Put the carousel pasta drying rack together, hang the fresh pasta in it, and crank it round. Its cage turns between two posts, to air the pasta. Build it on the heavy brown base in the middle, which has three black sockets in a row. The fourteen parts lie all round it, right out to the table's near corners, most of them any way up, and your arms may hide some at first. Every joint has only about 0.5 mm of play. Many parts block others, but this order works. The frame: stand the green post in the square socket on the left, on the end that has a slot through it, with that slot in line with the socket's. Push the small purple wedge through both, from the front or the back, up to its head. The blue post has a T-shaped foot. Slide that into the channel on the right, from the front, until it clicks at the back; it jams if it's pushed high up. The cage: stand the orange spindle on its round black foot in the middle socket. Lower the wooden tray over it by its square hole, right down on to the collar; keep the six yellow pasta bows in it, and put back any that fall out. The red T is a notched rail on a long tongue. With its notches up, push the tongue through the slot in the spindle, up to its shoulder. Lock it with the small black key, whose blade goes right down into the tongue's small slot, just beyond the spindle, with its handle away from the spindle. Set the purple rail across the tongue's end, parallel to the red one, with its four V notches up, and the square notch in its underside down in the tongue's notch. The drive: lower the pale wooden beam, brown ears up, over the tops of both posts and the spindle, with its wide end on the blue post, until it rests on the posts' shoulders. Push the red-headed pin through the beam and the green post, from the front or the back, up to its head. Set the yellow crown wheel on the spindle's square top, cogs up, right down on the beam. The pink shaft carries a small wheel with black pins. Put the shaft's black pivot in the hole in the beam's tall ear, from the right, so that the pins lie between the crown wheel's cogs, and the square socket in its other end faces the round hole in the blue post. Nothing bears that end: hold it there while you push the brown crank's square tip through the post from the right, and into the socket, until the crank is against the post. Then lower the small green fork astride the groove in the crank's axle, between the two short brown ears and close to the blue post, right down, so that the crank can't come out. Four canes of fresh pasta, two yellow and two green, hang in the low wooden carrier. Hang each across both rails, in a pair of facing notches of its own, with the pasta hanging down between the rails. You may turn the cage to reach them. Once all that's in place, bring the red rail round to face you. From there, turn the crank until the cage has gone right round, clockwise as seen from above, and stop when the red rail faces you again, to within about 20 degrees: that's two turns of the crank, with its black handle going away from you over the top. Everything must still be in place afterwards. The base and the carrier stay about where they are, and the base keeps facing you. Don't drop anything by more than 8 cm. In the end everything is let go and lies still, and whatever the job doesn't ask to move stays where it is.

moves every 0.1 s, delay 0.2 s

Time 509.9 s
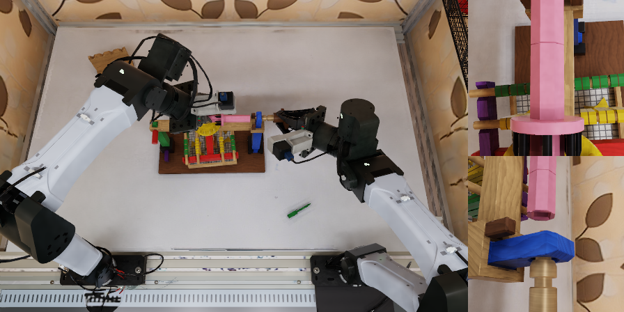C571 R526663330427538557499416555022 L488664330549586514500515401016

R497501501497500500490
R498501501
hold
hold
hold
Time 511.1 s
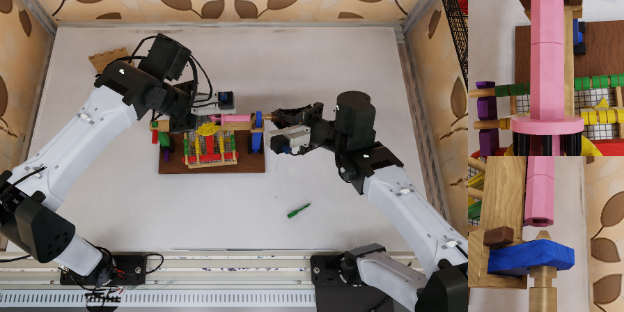C571 R525663331428545552498423564022 L488664330549586514501515401016

R496500498513499501490
R496499499520500501490
R497499498518500500490
R496499498515500500490
R495499498504499499490
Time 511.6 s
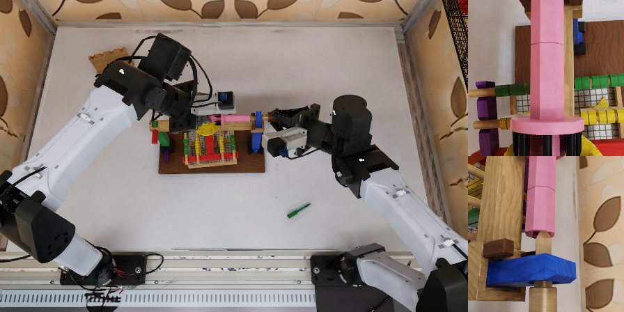C571 R523663331427538557499416555022 L488664330549586513500515401016

R494500498496499499490
R493500498488499499490
R492500497483499500490
R491500497486498501490
R490501497491498502490
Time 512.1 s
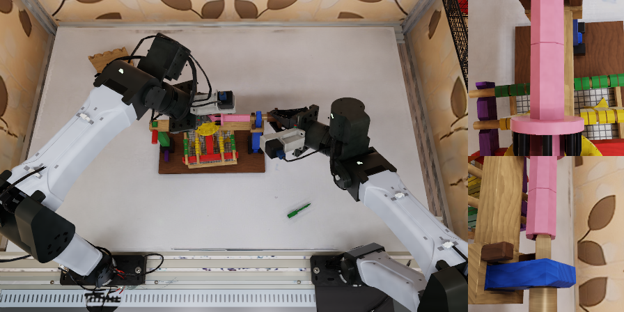C571 R522663331428543555498420560022 L488663330550586513501515401016

R489500497502497502490
R488499497510497502490
R487499497516496502490
R486498496521495503490
R485498495518494502490
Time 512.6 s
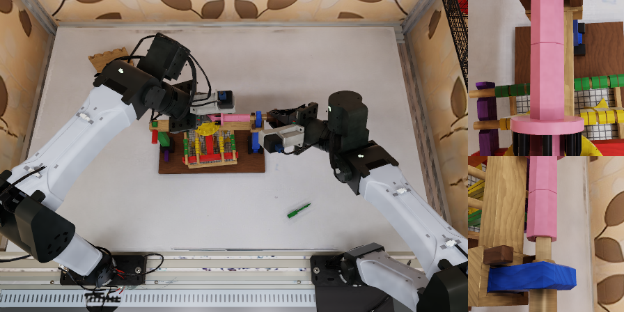C571 R522663331429544556499421561022 L488663330550586513501515401016

R484497495515493502490
R484497495507493502490
R484496494500492502490
R483496494496492502490
R483496493493492502490
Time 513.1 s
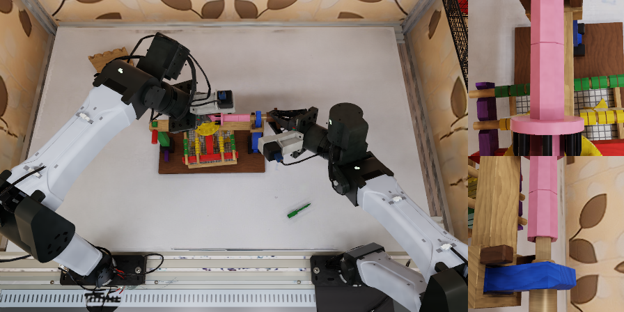C571 R522663331429537560500415552022 L488663330550585513501515401016

R483496493495492503490
R483496493497492504490
R483496493499492504490
R483496493500492504490
R483496493500492504490
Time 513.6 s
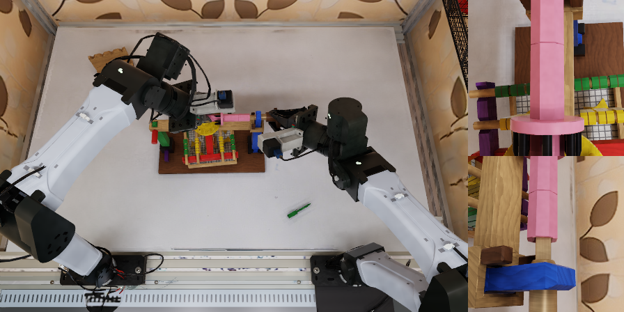C571 R522663331430541558499418557022 L488663330550585513501515401016

R483496493500492504490
R483496493500492504490
R483496493501492504490
R483496493501492504490
R483496493501492504490
R483496493501492504490
R483496493501492504490
R483496493501492504490
R492498496500495503490
R499500499500497501490
R504501500500499500490
R504500499500497501490
R504500499500497501490
R500500498499496501490
R496500497498496501490
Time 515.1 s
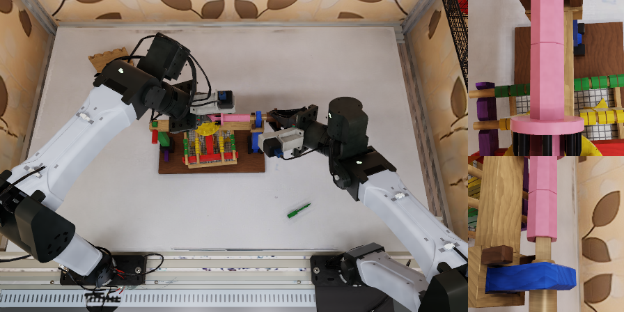C571 R522663331429541557499419558022 L488663330550586513501515401016

R495500497494497500490
R494500498490497501490
R493500497491497501490
R492500496493497502490
R491500496503497502490
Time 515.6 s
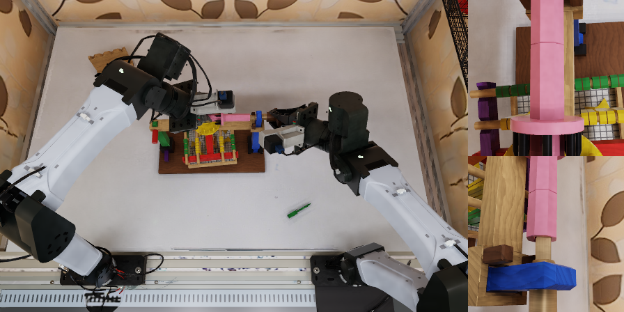C571 R522663331429546553498423564022 L488663330550586514501515401016

R489500496510497502490
R488500497517496502490
R487499497521496502490
R485499496518495502490
R484498496514494502490
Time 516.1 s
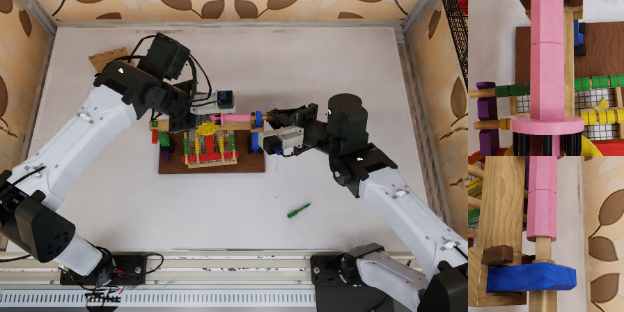C571 R522663331429541558499418557022 L488663330550586513501515401016

R484498496506494502490
R484498495499493502490
R484498495495493502490
R483498494493492502490
R483498494494493503490
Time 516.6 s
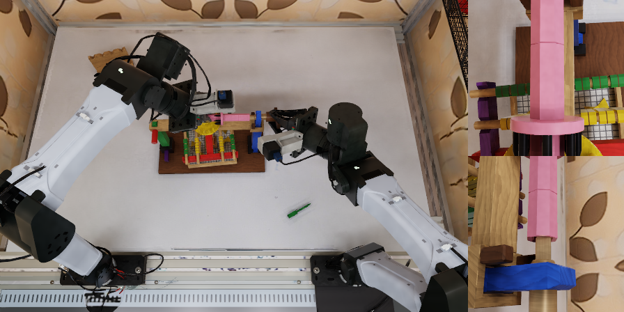C571 R522663331430538560499415553022 L488663330550586513501515401016

R484498494497493503490
R484498494498493504490
R484498494499492504490
R484498494500492503490
R484498494500492503490
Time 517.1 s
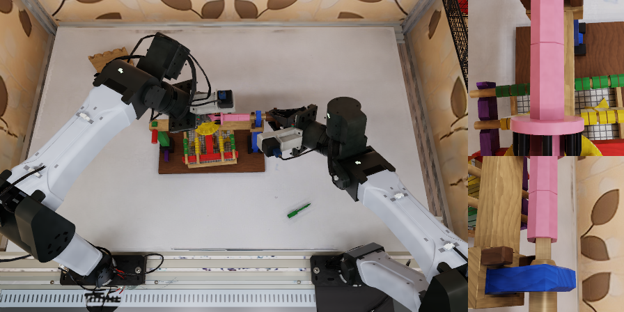C571 R522663331430542558499418558022 L488663330550586514501515401016

R484498494500492503490
R484498494501492504490
R484498494501492504490
R484498494501492504490
R484498494501492504490
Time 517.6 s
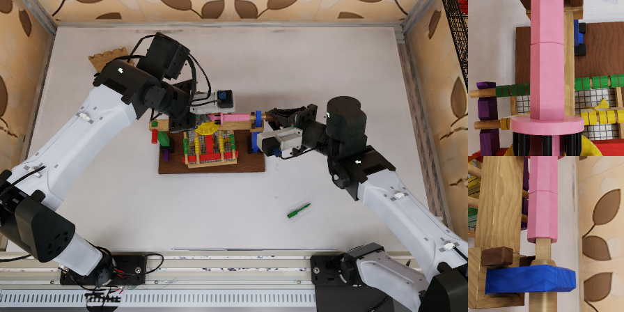C571 R522663331430542558499419558022 L488663330550586514501515401016

R484498494501492504490
R484498494501492504490
R492499497498495502490
R498500499496497501490
R501500499496498501490
R499500498494496502490
R498499497492495503490
R497499496492494504490
R496498495493494504490
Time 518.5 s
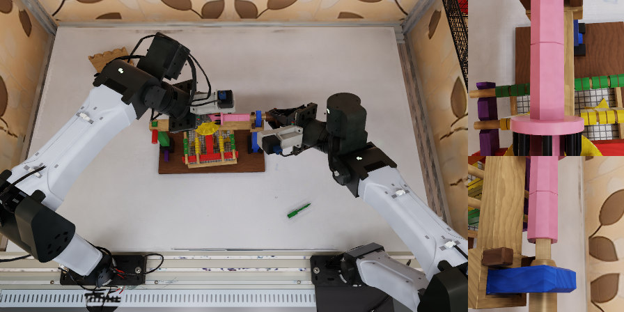C571 R522663331429546554498422563022 L488663330550585514501515401016

R493498495498495504490
R491498494502495503490
R490498494509495503490
R488498494515495503490
R487498494519495503490
